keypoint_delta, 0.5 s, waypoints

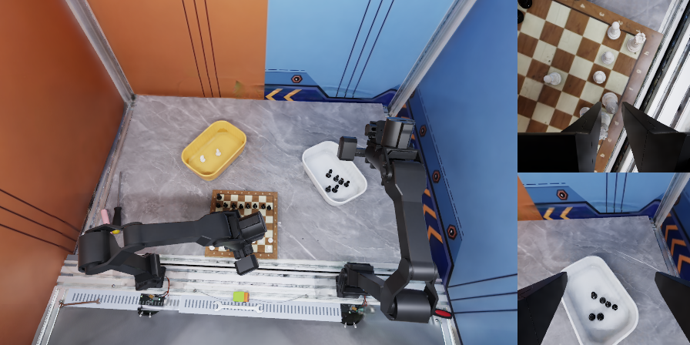R 318 654 445, 6 65 76, 100 1 -8, 86. L -31 875 211, 24 97 9, 35 0 -94, 20. Camera 940, 1 88 47, 100 -1 0

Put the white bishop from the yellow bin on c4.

R500500500 L473427573503501512484501512
